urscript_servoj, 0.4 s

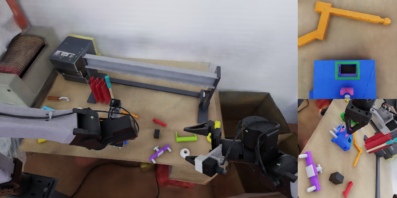R joints 36 65 25 11 -42 -74, 178 -122 145, 12 93 -35, 63 20 75, 92. L joints -65 98 62 -41 -29 -62, 218 131 60, 52 4 -85, 0 -100 -5, 13. Camera -49 -39 673, 57 10 -81, 17 -99 0
servoj([0.6291, 1.1264, 0.4330, 0.1922, -0.7315, -1.2978]) # right
rq_move(0) # right
servoj([-1.1391, 1.7025, 1.0746, -0.7235, -0.5046, -1.0778]) # left
rq_move(219) # left

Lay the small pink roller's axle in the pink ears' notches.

servoj([-1.1372, 1.7050, 1.0539, -0.7005, -0.5036, -1.0735]) # left
rq_move(255) # left
